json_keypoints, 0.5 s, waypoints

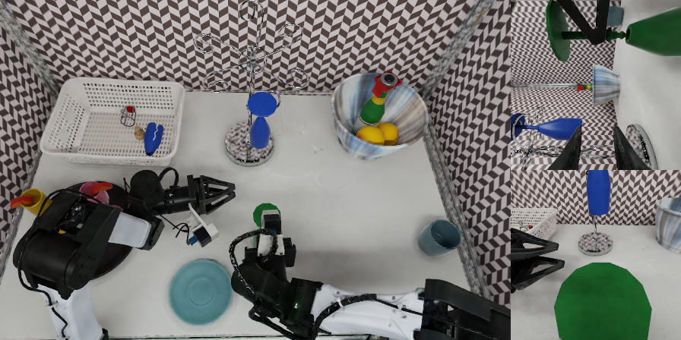R 257 -48 129, 96 4 -29, 5 -100 0, 7. L 338 34 126, 18 -98 -1, -1 1 -100, 35. Camera -12 4 851, 49 -4 -87, -2 -100 3
{"right": {"points": [141.9, -53.1, 163.9, 255.9, -34.3, 128.8, 257.2, -61.6, 128.8]}, "left": {"points": [316.7, 152.3, 127.3, 338.0, 34.5, 98.3, 338.7, 34.0, 153.5]}}

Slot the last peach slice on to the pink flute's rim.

{"right": {"points": [140.9, -53.3, 148.9, 254.7, -37.5, 112.8, 255.8, -57.5, 113.2]}, "left": {"points": [316.7, 152.3, 127.3, 338.1, 34.5, 98.1, 338.7, 34.0, 153.9]}}
